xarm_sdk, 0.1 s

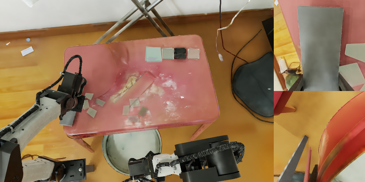R -16 -72 -95, 0 -2 -100, 74 68 -2, 4. L 278 246 32, 31 17 -93, -28 -92 -26, 52. Camera 3 -9 856, 33 -3 -94, -11 -99 -1
right.set_servo_cartesian([-16.1, -71.9, -95.4, -179.1, 0.7, 132.5])
right.set_gripper_position(35)
left.set_servo_cartesian([278.1, 245.7, 31.9, -164.2, -14.0, -21.0])
left.set_gripper_position(468)

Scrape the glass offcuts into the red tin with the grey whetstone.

right.set_servo_cartesian([-16.1, -72.0, -95.3, -179.1, 0.7, 132.5])
right.set_gripper_position(0)
left.set_servo_cartesian([259.0, 206.4, 25.7, -164.6, -13.0, -29.9])
left.set_gripper_position(95)
